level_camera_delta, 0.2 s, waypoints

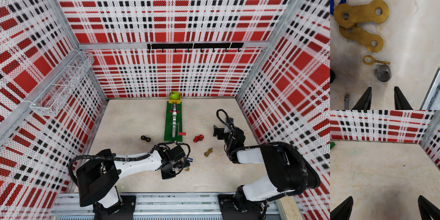R 363 707 447, 7 34 94, 100 -7 -5, 93. L 18 764 193, 16 99 2, 16 -1 -99, 31. Camera 806, -1 77 64, 100 1 0

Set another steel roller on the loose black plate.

R500500500 L509490501501497494508
